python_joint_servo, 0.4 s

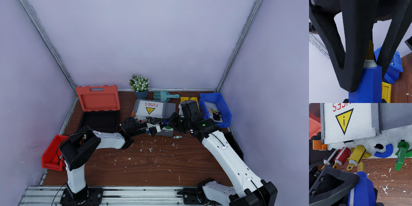R joints 24 68 67 -45 -12 49, 286 -139 245, 53 47 -70, -15 -76 -63, 29. L joints -45 112 54 64 32 40, 303 -117 218, 24 -97 11, -68 -25 -69, 26. Camera -117 -69 877, 64 1 -77, 0 -100 -1
right.servo_j([0.418, 1.191, 1.174, -0.786, -0.216, 0.851])
right.gripper.move(0.029)
left.servo_j([-0.779, 1.946, 0.948, 1.120, 0.552, 0.695])
left.gripper.move(0.026)

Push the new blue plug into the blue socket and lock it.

right.servo_j([0.417, 1.191, 1.167, -0.781, -0.218, 0.852])
right.gripper.move(0.014)
left.servo_j([-0.778, 1.946, 0.945, 1.118, 0.552, 0.694])
left.gripper.move(0.018)
